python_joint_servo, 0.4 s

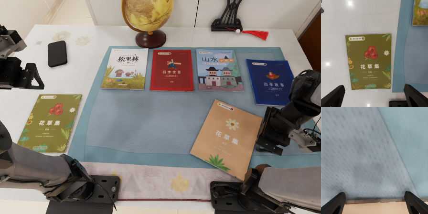R joints -28 79 39 -50 0 90, 174 -313 13, 0 1 -100, -89 47 0, 91. L joints 41 84 79 -75 11 40, 233 397 176, 24 -1 -97, 0 -100 1, 92. Camera -45 -5 545, 51 5 -86, 5 -100 -2
right.servo_j([-0.482, 1.372, 0.675, -0.867, 0.003, 1.579])
right.gripper.move(0.091)
left.servo_j([0.714, 1.461, 1.385, -1.303, 0.188, 0.699])
left.gripper.move(0.092)

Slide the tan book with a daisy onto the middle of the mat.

right.servo_j([-0.386, 1.368, 0.674, -0.859, 0.007, 1.657])
right.gripper.move(0.092)
